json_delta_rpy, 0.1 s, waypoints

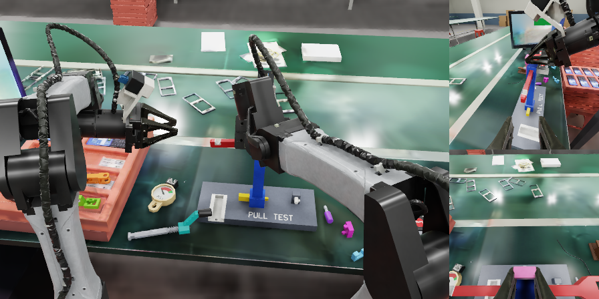R 389 -56 244, 87 -1 -50, 0 -100 1, 21. L 357 127 256, 25 -95 -17, -97 -26 0, 30. Camera -262 -45 730, 76 8 -64, 10 -99 0

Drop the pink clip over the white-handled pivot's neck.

{"right": {"position": {"x": 0.0, "y": 0.0, "z": -5.6}, "rotation": {"roll": -0.4, "pitch": 0.8, "yaw": 0.4}, "grip": 0.00}, "left": {"position": {"x": 0.8, "y": 0.1, "z": -0.1}, "rotation": {"roll": 0.3, "pitch": 0.1, "yaw": 0.2}}}
